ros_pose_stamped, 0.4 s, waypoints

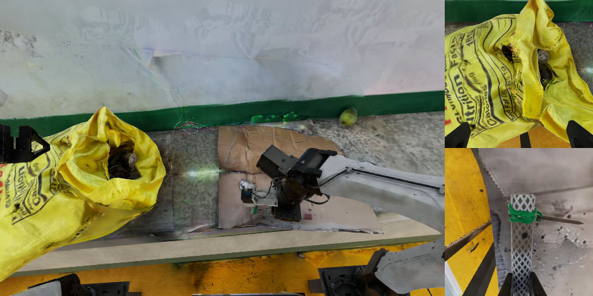R 186 -159 61, -6 10 -99, 98 -18 -8, 17. L 273 401 317, 48 -1 -88, 0 -100 1, 95. Camera 4 -2 692, 54 -2 -84, -6 -100 -2
right_pose: {position: {x: 0.1857, y: -0.1594, z: 0.0612}, orientation: {x: -0.767, y: -0.639, z: -0.008, w: 0.060}}
right_gripper: {position: 0.0166}
left_pose: {position: {x: 0.2733, y: 0.4015, z: 0.3175}, orientation: {x: 0.969, y: 0.004, z: 0.246, w: 0.005}}
left_gripper: {position: 0.0946}

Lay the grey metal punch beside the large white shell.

right_pose: {position: {x: 0.1835, y: -0.1636, z: 0.0849}, orientation: {x: -0.767, y: -0.639, z: -0.006, w: 0.057}}
right_gripper: {position: 0.0115}
